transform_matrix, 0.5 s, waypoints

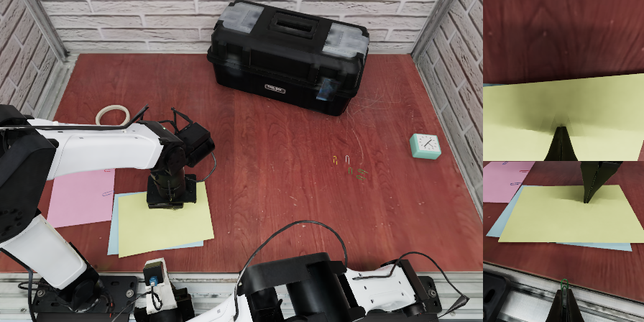R 23 148 16, 82 21 -52, 23 -97 -3, 7. L 195 146 17, 0 9 -100, 8 -99 -9, 0. Camera -118 -6 707, 53 0 -85, 0 -100 0
right matrix: 0.515 0.234 0.825 0.023 0.100 -0.972 0.213 0.148 0.851 -0.027 -0.524 0.016; gripper: 0.007
left matrix: 0.997 0.080 0.004 0.195 0.080 -0.993 0.088 0.146 0.011 -0.087 -0.996 0.017; gripper: 0.000

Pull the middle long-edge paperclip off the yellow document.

right matrix: 0.473 0.079 0.878 0.065 0.039 -0.997 0.069 0.130 0.880 0.002 -0.475 0.024; gripper: 0.000
left matrix: 0.997 0.077 -0.025 0.191 0.080 -0.991 0.110 0.151 -0.016 -0.112 -0.994 -0.003
